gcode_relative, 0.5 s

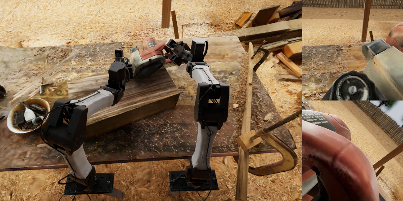R 603 -164 226, 78 58 -24, 61 -60 52, 59. L 524 78 213, 98 -4 -21, -4 -100 0, 50. Camera -101 -49 826, 54 -1 -84, -3 -100 -1

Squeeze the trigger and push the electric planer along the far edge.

T1 G91 G1 X-0.2 Y-6.1 Z-0.7 A0.1 B-0.2 C-0.9 S52.5
T2 G91 G1 X-3.7 Y-7.5 Z3.4 A-0.5 B-0.4 C-2.4 S39.1
